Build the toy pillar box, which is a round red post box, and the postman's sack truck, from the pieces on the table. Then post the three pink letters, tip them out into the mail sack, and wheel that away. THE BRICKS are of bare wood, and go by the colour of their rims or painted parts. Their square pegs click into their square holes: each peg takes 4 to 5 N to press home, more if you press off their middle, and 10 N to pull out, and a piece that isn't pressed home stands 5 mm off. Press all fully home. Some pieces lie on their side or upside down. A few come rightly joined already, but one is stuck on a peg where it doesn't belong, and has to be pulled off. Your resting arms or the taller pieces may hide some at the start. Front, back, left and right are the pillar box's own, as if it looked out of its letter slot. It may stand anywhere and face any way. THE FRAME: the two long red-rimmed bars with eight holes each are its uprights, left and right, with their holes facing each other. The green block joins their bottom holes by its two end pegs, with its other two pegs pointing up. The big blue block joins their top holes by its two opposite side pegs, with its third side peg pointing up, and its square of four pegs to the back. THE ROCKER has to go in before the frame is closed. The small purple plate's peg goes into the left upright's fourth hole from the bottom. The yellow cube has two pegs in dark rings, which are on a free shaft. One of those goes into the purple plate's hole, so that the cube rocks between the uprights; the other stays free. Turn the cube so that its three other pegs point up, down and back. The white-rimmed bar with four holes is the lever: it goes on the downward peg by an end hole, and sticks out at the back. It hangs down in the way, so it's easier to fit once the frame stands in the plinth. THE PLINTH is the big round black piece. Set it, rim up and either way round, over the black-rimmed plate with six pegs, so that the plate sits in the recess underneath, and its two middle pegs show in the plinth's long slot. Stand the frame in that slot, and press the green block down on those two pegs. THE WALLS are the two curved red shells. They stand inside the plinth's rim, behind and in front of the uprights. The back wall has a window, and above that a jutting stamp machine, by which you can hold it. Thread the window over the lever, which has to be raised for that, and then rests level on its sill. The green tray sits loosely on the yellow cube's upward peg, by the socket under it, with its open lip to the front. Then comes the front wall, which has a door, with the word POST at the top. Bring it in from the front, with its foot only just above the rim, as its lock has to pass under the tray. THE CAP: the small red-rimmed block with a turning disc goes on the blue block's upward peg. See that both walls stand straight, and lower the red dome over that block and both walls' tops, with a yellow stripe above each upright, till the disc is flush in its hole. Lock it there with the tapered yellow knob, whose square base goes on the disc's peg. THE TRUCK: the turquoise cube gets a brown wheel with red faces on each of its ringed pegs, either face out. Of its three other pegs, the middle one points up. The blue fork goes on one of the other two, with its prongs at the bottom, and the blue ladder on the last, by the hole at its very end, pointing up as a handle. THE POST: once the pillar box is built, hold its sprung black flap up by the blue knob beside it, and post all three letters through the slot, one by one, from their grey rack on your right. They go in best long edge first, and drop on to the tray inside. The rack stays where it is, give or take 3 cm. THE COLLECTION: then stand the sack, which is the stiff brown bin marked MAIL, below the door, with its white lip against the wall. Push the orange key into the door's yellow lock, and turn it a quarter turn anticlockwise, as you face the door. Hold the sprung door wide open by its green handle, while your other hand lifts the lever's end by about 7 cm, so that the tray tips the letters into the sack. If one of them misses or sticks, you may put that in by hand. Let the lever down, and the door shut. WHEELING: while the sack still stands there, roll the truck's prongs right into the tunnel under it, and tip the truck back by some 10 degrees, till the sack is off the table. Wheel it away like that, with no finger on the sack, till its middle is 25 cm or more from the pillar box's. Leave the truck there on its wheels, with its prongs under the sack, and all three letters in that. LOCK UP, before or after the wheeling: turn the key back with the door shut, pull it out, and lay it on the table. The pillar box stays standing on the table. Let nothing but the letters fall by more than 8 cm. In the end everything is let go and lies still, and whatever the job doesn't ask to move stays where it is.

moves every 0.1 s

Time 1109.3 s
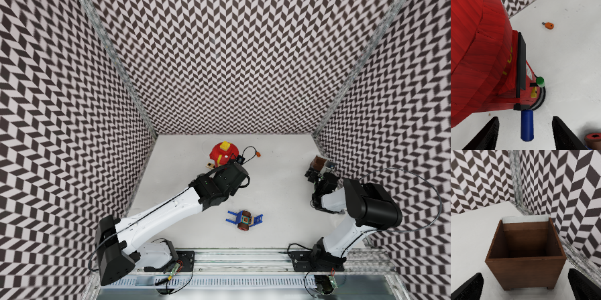C551 R629684363544528585589501454090 L503649332517569570585525455056

R507504509
R506503509
R505502507
R504501506
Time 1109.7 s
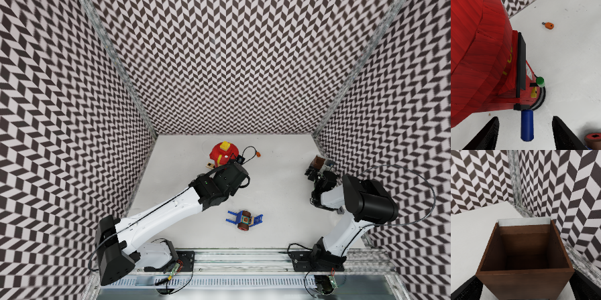C551 R631685366544528585589500454090 L503649332517569570585525455056

R504502506
R504502506
R504502506
R503502504
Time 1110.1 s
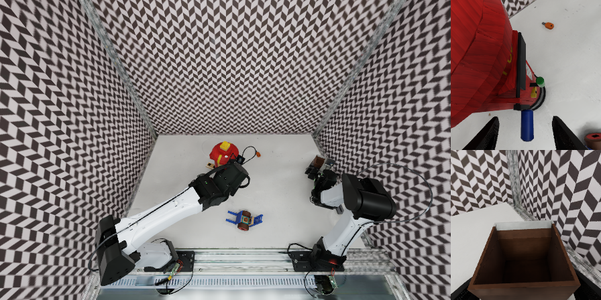C551 R632686368545528585588500453090 L503649332517569570585525455056

R502502503
R500503502
R499502501
hold
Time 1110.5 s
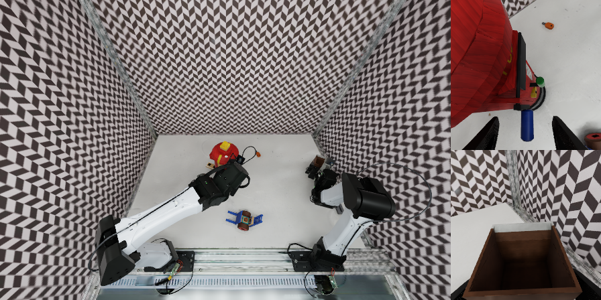C551 R633686368545528585588500453090 L503649332517569570585525455056

hold
hold
R499501500500499500460
R499501500500499500460
R499501500500499500460
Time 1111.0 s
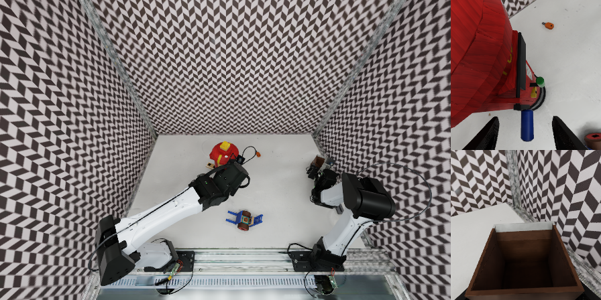C551 R633686368545528585588500453076 L503649332517569570585525455056

R499501500500500500460
R499501500500500500460
hold
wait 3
R500497500
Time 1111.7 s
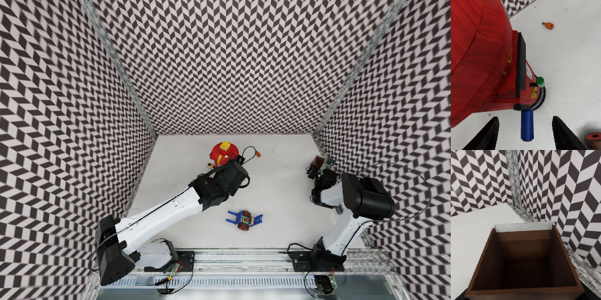C551 R633686368545527585588500453076 L503649332517569570585525455056

R501492500
R501487500
R501482500
R499475500
R499471501
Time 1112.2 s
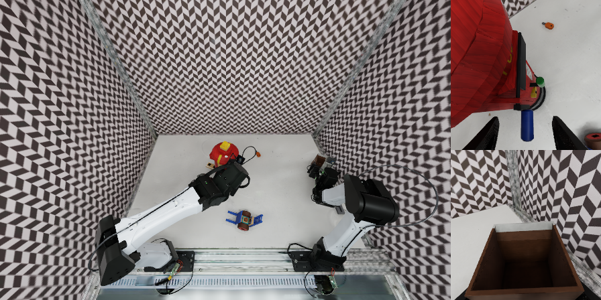C551 R633683368545528585588500453076 L503649332517569570585525455056

R492471502500497500490
R486473503499494500490
R475477504498490500490
R464479507498486500490
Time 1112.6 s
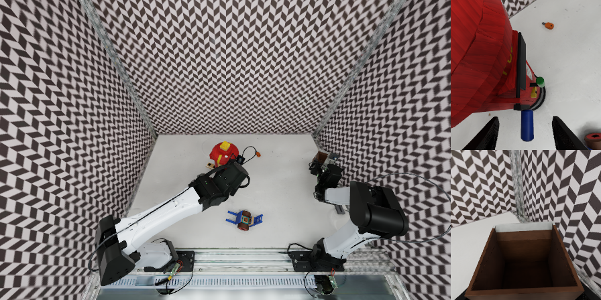C551 R631675369543527586589499455076 L503649332517569570585525455056

R453479507498481500490
R447477506498478500490
R437473501498474500490
R429471497497471500490
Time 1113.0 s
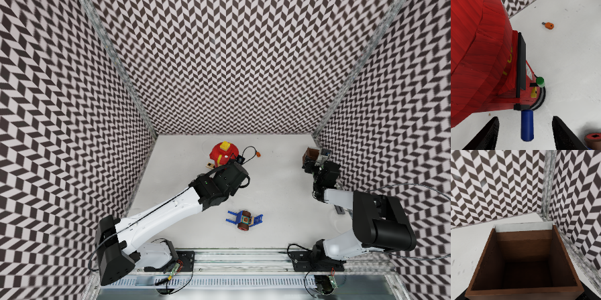C551 R617669371526528592596499473076 L503649332517569570585525455056

R422471490497468500490
R419474484496467499490
R419477476496466499490
R420480469495465499490
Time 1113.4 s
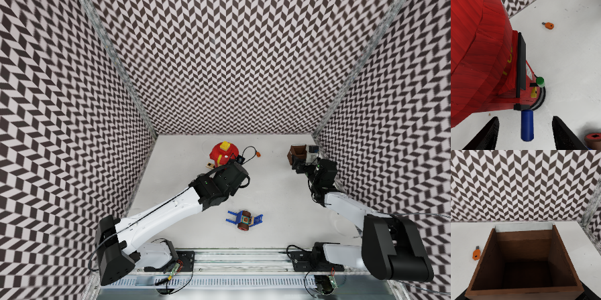C551 R593659368496528596600498505076 L503649332517569570585525455056

R420495469496464499490
R418510472496464500490
R418528473496463500490
R421539470496464500490
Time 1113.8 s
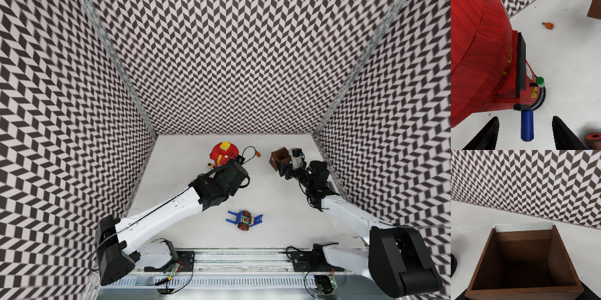C551 R565660360459531586590498543076 L503649332517569570585525455056

R428537467498466500490
R432527465501467501490
R442515466504470502490
R449511466505473503490
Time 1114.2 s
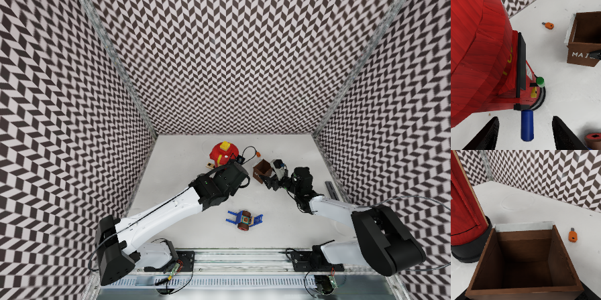C551 R547671352437535570575501567076 L503649332517569570585525455056

R458509466504476503490
R463509467504479503490
R470507470503482503490
R474507472503483502490
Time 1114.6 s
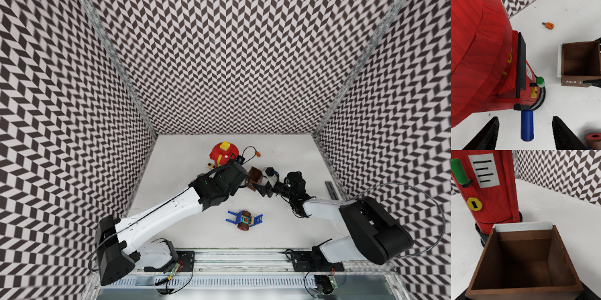C551 R535676342423532555558501581076 L503649332517569570585525455056

R478505475502486502490
R480505476502487502490
R483507482501490502490
R485509487500493501490
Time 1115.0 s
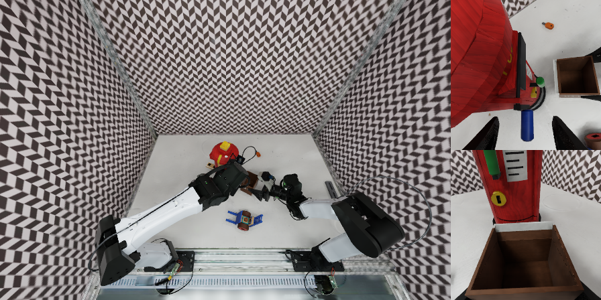C551 R530678338418530548550500586076 L503649332517569570585525455056

R487509492500495501490
R488507495500496501490
R491505498501497501490
R491502500
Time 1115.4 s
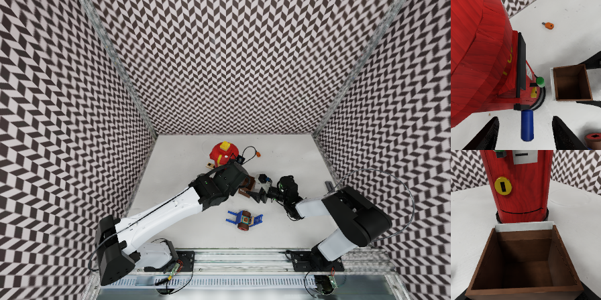C551 R527682337416532545548501588076 L503649332517569570585525455056

R491499501502498502490
R491498501
R493498501
R494498500
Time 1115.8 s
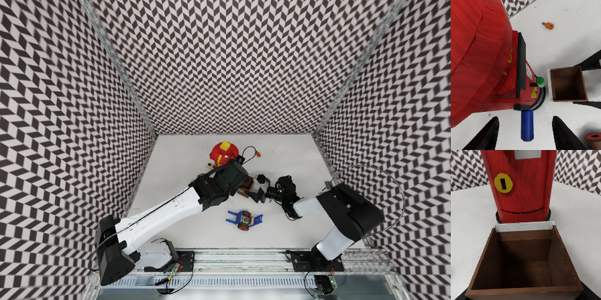C551 R526684338416531545547500588076 L503649332517569570585525455056

R495497500
R495497499
R496497499
R496497499
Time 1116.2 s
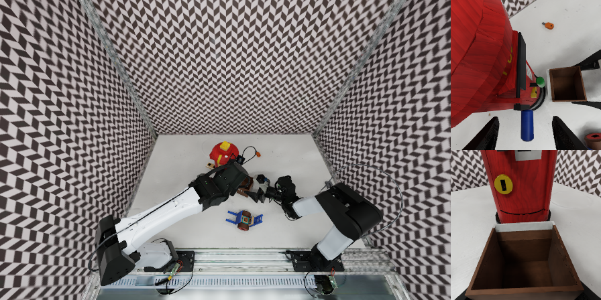C551 R525683338416530545547499588076 L503649332517569570585525455056

R496497499
R497498498
R497498498
R497498498
R497498498
R497498498
R497498498
R497498498
R497498498
R497498498
R498499499
R499499499
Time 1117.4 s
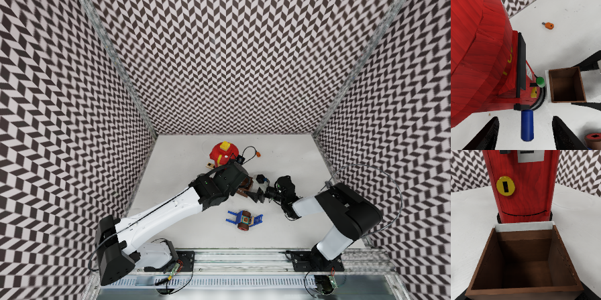C551 R525683338415530544546500589076 L503649332517569570585525455057

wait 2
R498500500
R497502501
R495503503
R494504504
R495503503
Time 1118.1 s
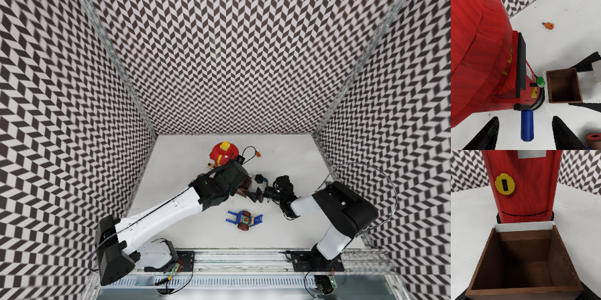C551 R523684338415530544546500589076 L503649332517569570585525455057

R495502502499501500490
R496502503
R495503503
R496504503
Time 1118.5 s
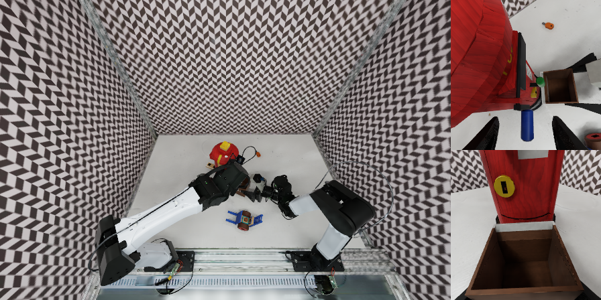C551 R521684339415530544546500589076 L503649332517569570585525455057

R497505502
R498503502
R499502501
hold
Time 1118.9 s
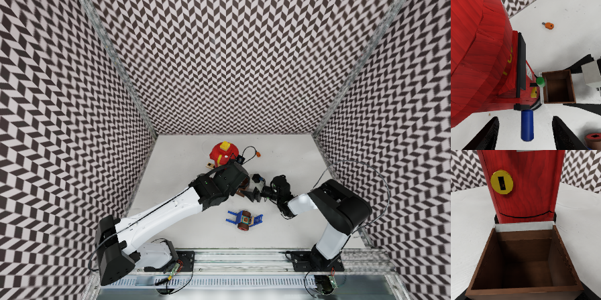C551 R521685339415530544546501589076 L503649332517569570585525455057

hold
hold
hold
R499502501
R499502501
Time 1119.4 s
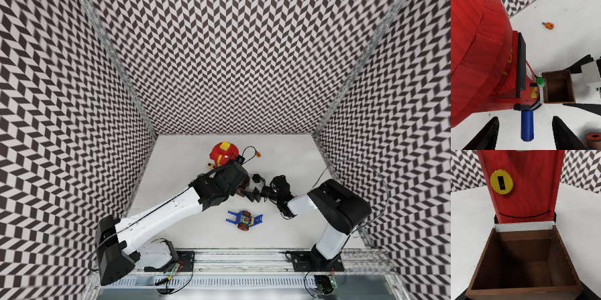C551 R521685339415530544547501589076 L503649332517569570585525455057

R498502501
R498502501499500501490
R499502501
hold
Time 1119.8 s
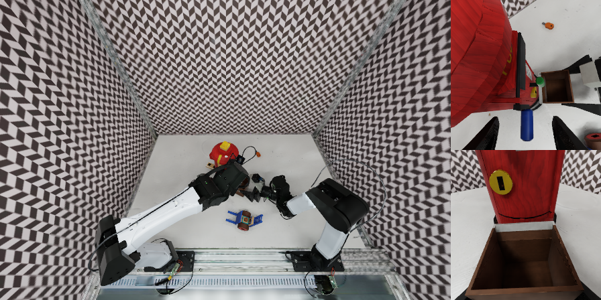C551 R520685340415529544547501588076 L503649332517569570585525455057

hold
hold
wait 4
R500502500499500500516
R500502500499500500516
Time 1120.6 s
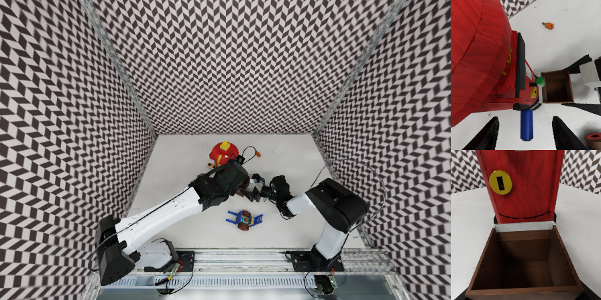C551 R520686340415529544547501588083 L503649332517569570585525455057

R500501500499500500514
hold
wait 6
R504499499
R508498498
